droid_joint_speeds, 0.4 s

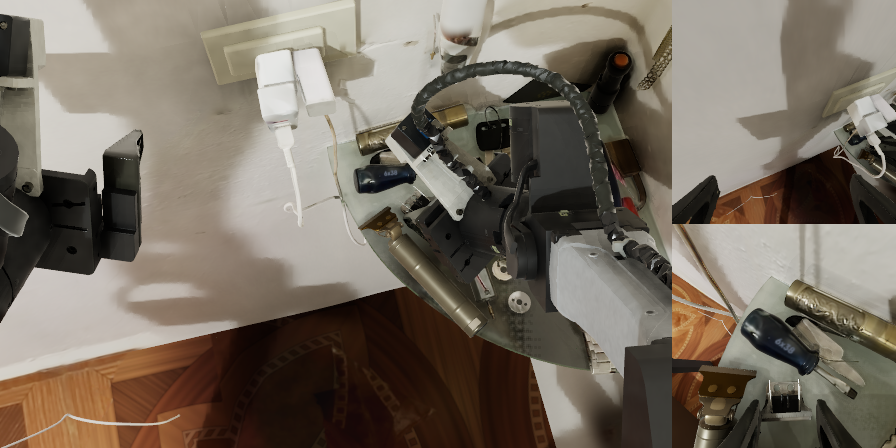R joints 12 104 51 -7 -26 -36, 369 -77 17, 36 52 -78, 82 -58 -1, 41. L joints -23 53 65 -49 -19 -12, 273 173 295, 82 1 -57, -1 -100 -3, 93. Camera 53 -31 807, 34 5 -94, 13 -99 0

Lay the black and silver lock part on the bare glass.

[-0.01, 0.01, 0.02, -0.02, 0.00, -0.02, 0.56, 0.00, 0.00, 0.00, 0.00, 0.00, 0.00, 0.00]
